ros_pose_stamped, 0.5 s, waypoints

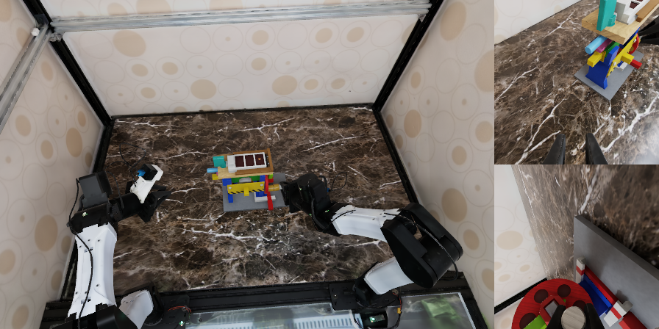R 339 -108 74, 74 36 -57, -60 -3 -80, 15. L 278 253 201, 57 -63 -53, -74 -67 0, 19. Camera -113 46 927, 54 -4 -84, -7 -100 0
right_pose: {position: {x: 0.3389, y: -0.1081, z: 0.0744}, orientation: {x: -0.691, y: 0.553, z: -0.197, w: 0.421}}
right_gripper: {position: 0.0152}
left_pose: {position: {x: 0.2785, y: 0.2525, z: 0.2014}, orientation: {x: 0.799, y: -0.353, z: 0.445, w: 0.198}}
left_gripper: {position: 0.0191}

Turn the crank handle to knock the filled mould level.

right_pose: {position: {x: 0.3608, y: -0.0961, z: 0.0963}, orientation: {x: -0.680, y: 0.532, z: -0.205, w: 0.461}}
right_gripper: {position: 0.0131}
left_pose: {position: {x: 0.2785, y: 0.2524, z: 0.2012}, orientation: {x: 0.799, y: -0.353, z: 0.445, w: 0.199}}
left_gripper: {position: 0.0189}
